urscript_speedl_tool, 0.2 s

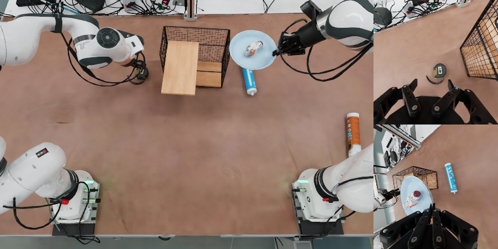R 334 716 555, -53 84 10, 83 54 -15, 4. L -275 904 638, -2 93 36, 96 12 -26, 89. Camera 1038, -1 94 35, 100 1 0

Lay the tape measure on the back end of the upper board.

speedl(in_tool([0.000, 0.000, 0.000, 0.00, 0.00, 0.00]), a=5) # right
rq_move(255) # right
speedl(in_tool([-0.005, -0.003, 0.068, -0.12, 0.02, -0.20]), a=5) # left
rq_move(0) # left
